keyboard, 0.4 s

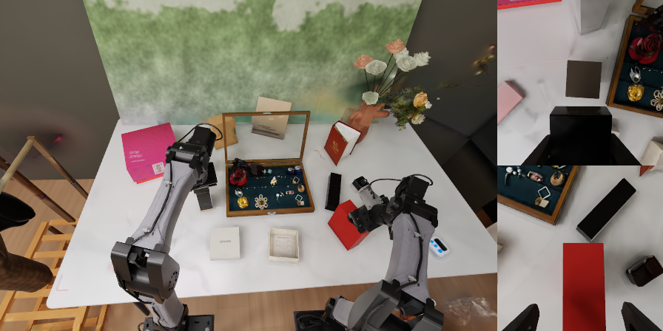R 375 687 366, -11 86 50, 89 -14 43, 77. L -142 642 442, -11 93 35, 96 0 29, 50. Camera 879, 2 78 63, 100 -2 0

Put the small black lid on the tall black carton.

L> x2
